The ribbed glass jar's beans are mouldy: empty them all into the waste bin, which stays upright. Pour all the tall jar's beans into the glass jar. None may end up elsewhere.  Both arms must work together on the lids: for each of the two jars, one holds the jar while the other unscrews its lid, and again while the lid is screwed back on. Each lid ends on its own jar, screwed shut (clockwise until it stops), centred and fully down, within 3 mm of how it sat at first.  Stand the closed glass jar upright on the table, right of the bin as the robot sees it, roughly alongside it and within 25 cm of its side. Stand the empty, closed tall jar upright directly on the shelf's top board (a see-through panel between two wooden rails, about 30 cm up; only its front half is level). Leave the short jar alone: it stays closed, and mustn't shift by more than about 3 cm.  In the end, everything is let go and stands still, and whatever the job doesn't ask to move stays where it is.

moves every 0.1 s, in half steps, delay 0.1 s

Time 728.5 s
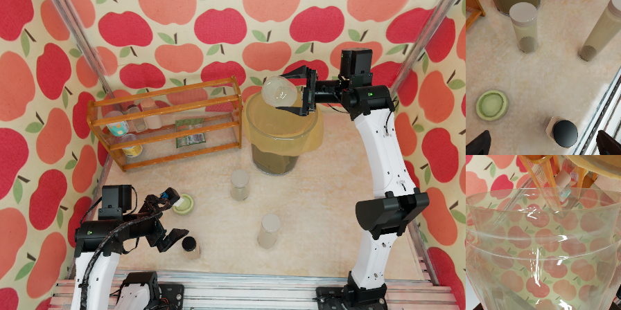C555 R527623385407524528494566425077 L457677318560571538555498417095

R500476486508498501490 L510476504513506494500
R501474484508498501490 L510478504513506494500
R500480488508498501490 L509480506513506496500
R500480488508498501490 L509480506513506496500
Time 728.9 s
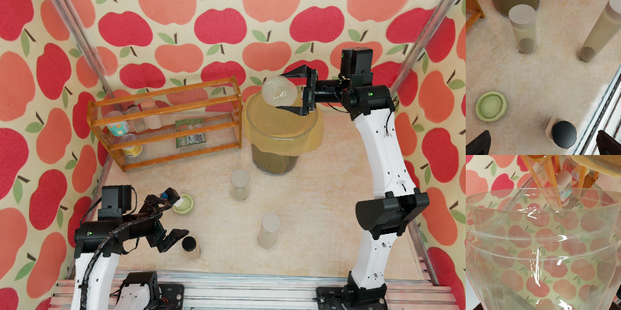C555 R527623385407523528494567426077 L457677317561570538555498416095

R500480488508498501490 L507480505513506496500
R500480488508498501490 L507480505511504496500
R500480488508498501490 L507480505511506496500
R500480488508498501490 L507480505511506496500
R500482490508498501490 L507480505511506496500
R500482490506498501490 L507482505511504496500
R500484490506500501490 L507482505511504496500
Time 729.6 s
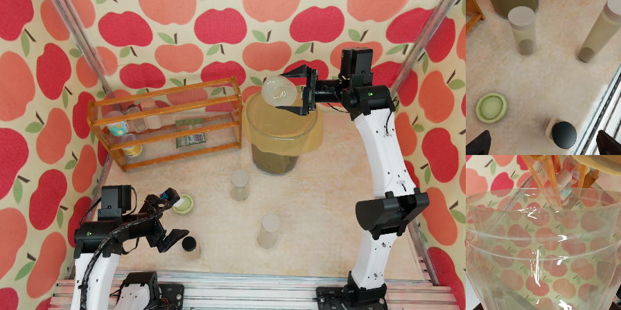C555 R527622385407523527495567426077 L458677317561569538554498416095

R502484490 L507484505511504496500
R501486492 L507484505511504496500
R502486490 L507484505511504496500
R502488490 L507484505511504496500
